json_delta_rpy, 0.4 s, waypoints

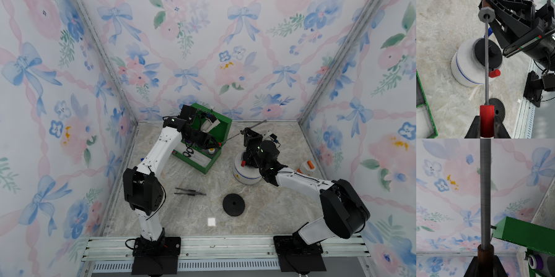R 441 -102 273, 97 24 -2, -1 -5 -100, 15. L 361 49 272, 4 -81 -59, -74 -42 53, 15. Camera -94 95 902, 61 -2 -79, -1 -100 1

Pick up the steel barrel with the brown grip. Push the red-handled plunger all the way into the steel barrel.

{"right": {"position": {"x": -5.6, "y": 6.3, "z": -0.3}, "rotation": {"roll": -0.9, "pitch": -0.6, "yaw": -0.4}, "grip": 0.11}, "left": {"position": {"x": 5.0, "y": -7.5, "z": 1.1}, "rotation": {"roll": 0.1, "pitch": -0.1, "yaw": 0.0}, "grip": 0.11}}
